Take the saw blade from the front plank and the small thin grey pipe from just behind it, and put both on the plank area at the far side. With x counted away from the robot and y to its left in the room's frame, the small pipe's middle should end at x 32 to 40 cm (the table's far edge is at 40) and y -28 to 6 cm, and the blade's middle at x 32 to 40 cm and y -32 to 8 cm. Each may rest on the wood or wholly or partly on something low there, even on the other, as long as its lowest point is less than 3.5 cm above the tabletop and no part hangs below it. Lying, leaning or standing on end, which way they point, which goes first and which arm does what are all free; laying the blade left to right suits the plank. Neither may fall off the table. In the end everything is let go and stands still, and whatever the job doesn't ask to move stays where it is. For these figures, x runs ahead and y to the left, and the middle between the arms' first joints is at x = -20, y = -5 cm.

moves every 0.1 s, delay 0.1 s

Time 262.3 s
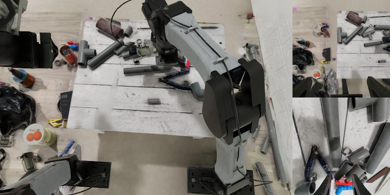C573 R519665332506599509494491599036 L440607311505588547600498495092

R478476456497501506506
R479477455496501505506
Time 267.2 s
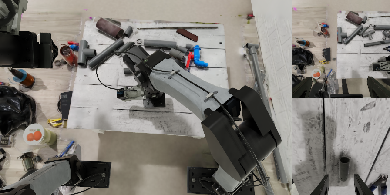C573 R509675299503600497496503600041 L440607311505588547600498495092

R499505498501503501500
R499506498
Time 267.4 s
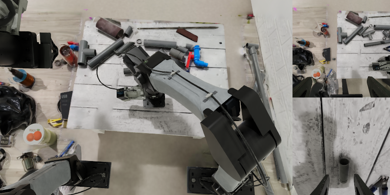C573 R509676299503600498498502600041 L440607311505588547600498495092

R499507499
R498506499
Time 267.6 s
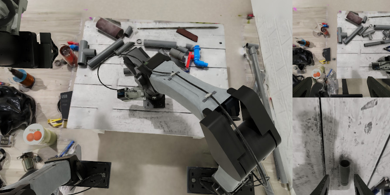C573 R509677299502600498499502600041 L440607311505588547600498495092

R499507499
R499509498
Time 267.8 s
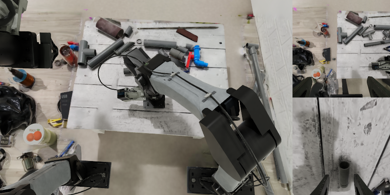C573 R509677299502600499499501600041 L440607311505588547600498495092

R499509498
R499510498
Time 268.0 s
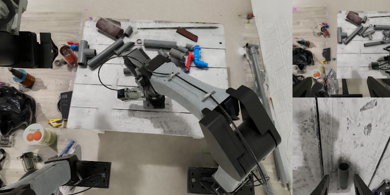C573 R509678299502600499499501600041 L440607311505588547600498495092

R499512498
R500513498
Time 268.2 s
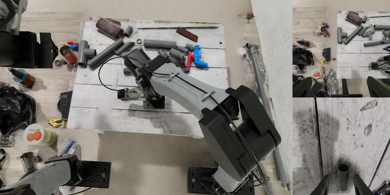C573 R508679299501600500499500600041 L440607311505588547600498495092

R501515496
R501516496
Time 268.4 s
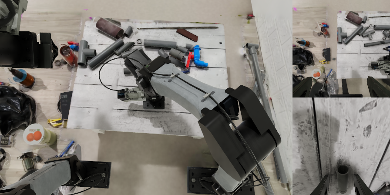C573 R508679299501600500499500600041 L440607311505588547600498495092

R501516496
R500500500500500500500
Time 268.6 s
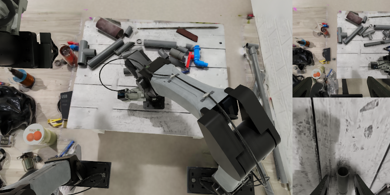C573 R508680299500600500499500600041 L440607311505588547600498495092

hold
R500500500
R500499500
hold
R500499500500500500494
R500499500500500500494
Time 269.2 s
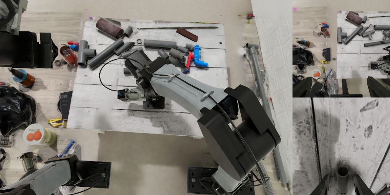C573 R508680299500600500499500600040 L440607311505588547600498495092

R500499500500500500488
R500499500500500500488
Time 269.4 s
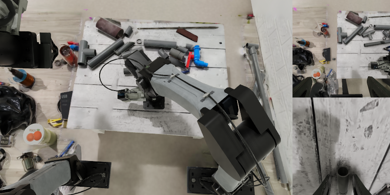C573 R508680299500600500499500600034 L440607311505588547600498495092

R500499500500500500488
R500499501500500500488
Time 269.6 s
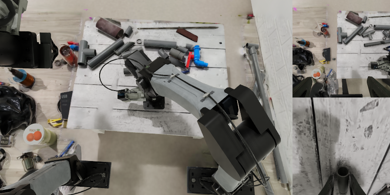C573 R508680299500600500499500600024 L440607311505588547600498495092

R500499501500500500488
R499499501501500500491
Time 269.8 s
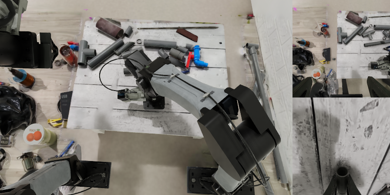C573 R508680299500600500499500600017 L440607311505588547600498495092

R499499501501500500491
R500499501500500500494
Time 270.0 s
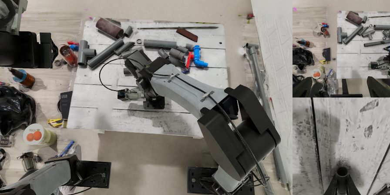C573 R508680299500600500499500600016 L440607311505588547600498495092

R500499501500500500494
R499489502501500500504
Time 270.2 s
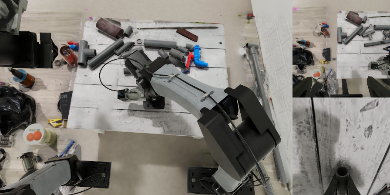C573 R508680299500600500499500600016 L440607311505588547600498495092

R499480502
R499462507505501501500
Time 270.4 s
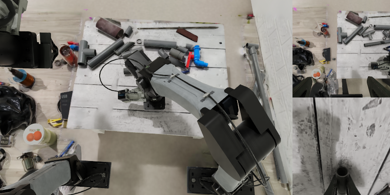C573 R509680298502600499499502600016 L440607311505588547600498495092

R496447515510501503500
R503448526512502503500
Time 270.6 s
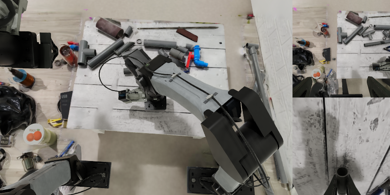C573 R510675298503600498499502600016 L440607311505588547600498495092

R512459534511502502500
R520470537509502500500
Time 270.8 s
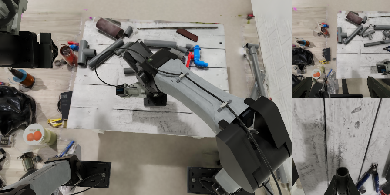C573 R509667300500600503499497600016 L440607311505588547600498495092

R528481540508501499500
R529486542509499499500
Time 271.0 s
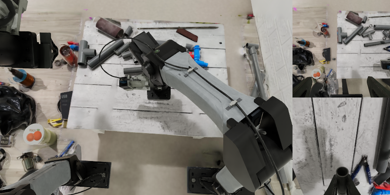C573 R513663305499600506502494600016 L440607311505588547600498495092

R530491542508499498500
R521493533507498499500
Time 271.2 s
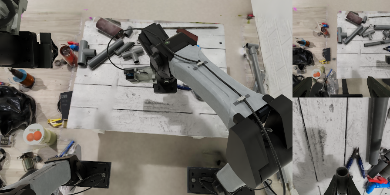C573 R518662310500600508504492600016 L440607311505588547600498495092

R520495535507498499500
R523498536506498498500
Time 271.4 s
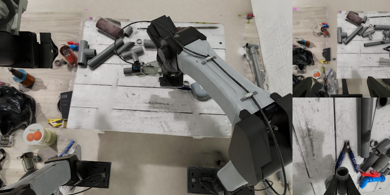C573 R521661315500599512504488599016 L440607311505588547600498495092

R527499543507499498500
R521501534505498498500
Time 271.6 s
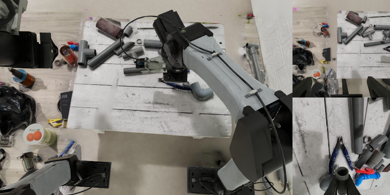C573 R525660320500599515505485599016 L440607311505588547600498495092

R522502533504498498500
R524501536505498498500
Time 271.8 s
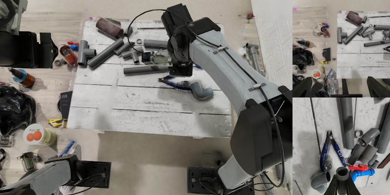C573 R528660324500599517505483598016 L440607311505588547600498495092

R528501543506499498500
R522502533504499498500
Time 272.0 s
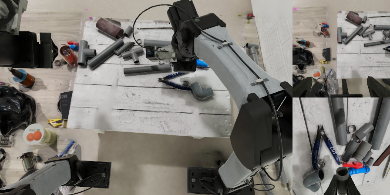C573 R532660329501598519505481598016 L440607311505588547600498495092

R522502533504498498500
R524502536505498498500
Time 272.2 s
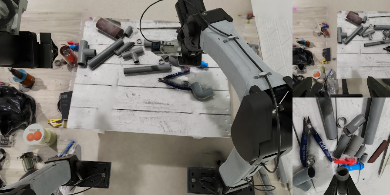C573 R536660333501598521505479598016 L440607311505588547600498495092

R530501542506499498500
R523503532504499498500
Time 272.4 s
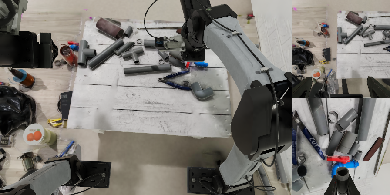C573 R539660338501597524506476597016 L440607311505588547600498495092

R522503531504499499500
R523502535504499499500
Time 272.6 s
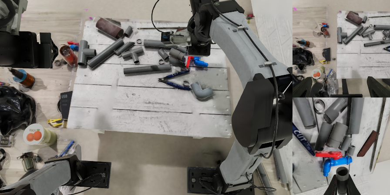C573 R543660342502597525506475597016 L440607311505588547600498495092

R529502542505499499500
R524503532504499499500
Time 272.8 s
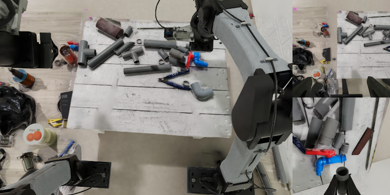C573 R547659347502596528506472596016 L440607311505588547600498495092

R523506530
R523508534
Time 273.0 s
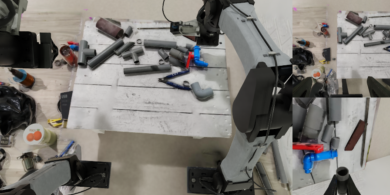C573 R551659352503596529507470595016 L440607311505588547600498495092

R528510539
R523511527
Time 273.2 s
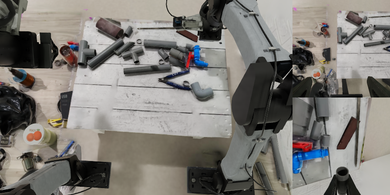C573 R554659358502595531507469595016 L440607311505588547600498495092

R518521522
R513528520
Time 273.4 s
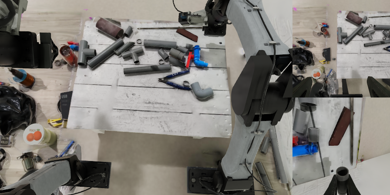C573 R558661362503595531507469595016 L440607311505588547600498495092

R513534521
R514532519
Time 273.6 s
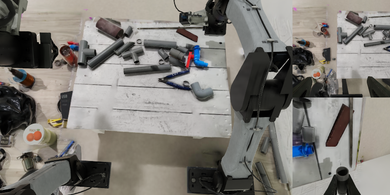C573 R559665364502595530506469595016 L440607311505588547600498495092

R511527515
R507521513
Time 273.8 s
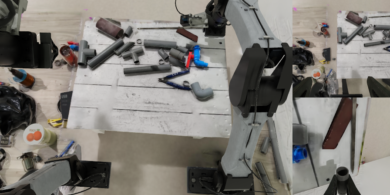C573 R560670366502596529506471595016 L440607311505588547600498495092

R505519511
R505520507
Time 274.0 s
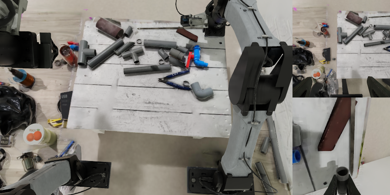C573 R560671367502595531506469595016 L440607311505588547600498495092

R505521505
R505523503
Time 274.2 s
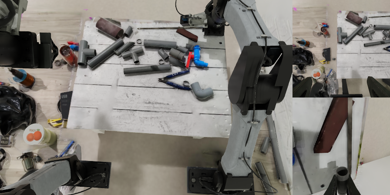C573 R560672368502595532506468595016 L440607311505588547600498495092

R505525501
R506526500497500500500
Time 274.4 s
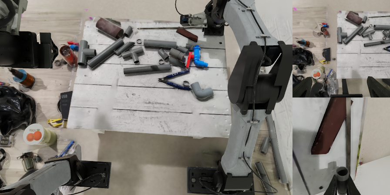C573 R560673369502594533505467594016 L440607311505588547600498495092

R506526499497500500500
R506524498496500500500
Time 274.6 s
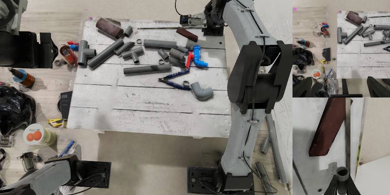C573 R560674370502594533505467594016 L440607311505588547600498495092

R506521497496500500500
R506519498496500500500
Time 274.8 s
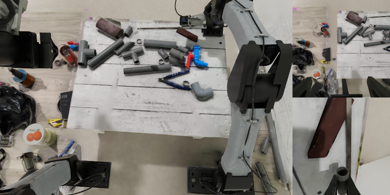C573 R560675370502594533505467594016 L440607311505588547600498495092

R506517498497500500500
R506517498497500500500
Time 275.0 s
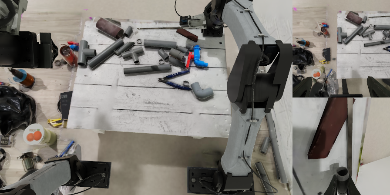C573 R560675370502594533505467594016 L440607311505588547600498495092

R506517498497500500500
R506517498497500500500
R506516498497500500500
R506517498497500500500
R506517498497500500500
R506517498497500500500
R506517498497500500500
R506517498497500500500
R505515498
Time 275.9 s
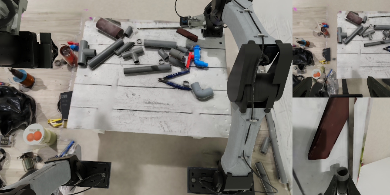C573 R561677370502595532506468595016 L440607311505588547600498495092

R503509498
R501504499
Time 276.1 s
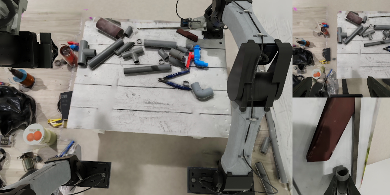C573 R562679369502595530506470595016 L440607311505588547600498495092

hold
hold
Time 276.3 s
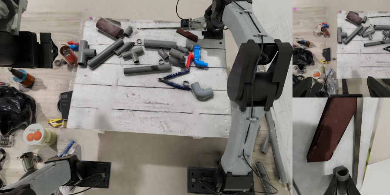C573 R562679369502595530506470595016 L440607311505588547600498495092

R500499500500499500517
R500497500500500500517
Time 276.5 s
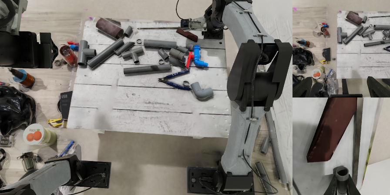C573 R562679369502595531506469595019 L440607311505588547600498495092

R500490500499500500523
R500483499498500500514
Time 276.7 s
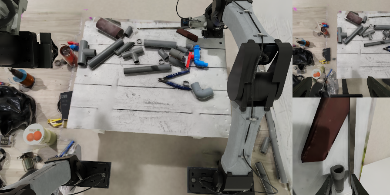C573 R562678370502595532505468595035 L440607311505588547600498495092

R500472500499500500514
R500461506502500500508
